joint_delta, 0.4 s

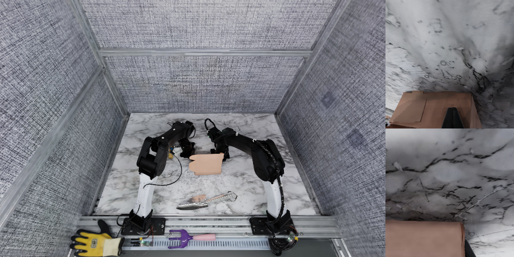R joints 32 124 93 -61 -5 29, 331 -77 15, -7 5 -100, 5 -100 -5, 22. L joints -25 127 100 -68 23 -101, 337 74 37, -23 -32 -92, 96 -25 -16, 0. Camera -124 72 881, 64 0 -77, 0 -100 0

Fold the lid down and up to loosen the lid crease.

R502502497507510506501 L515477574409465517500
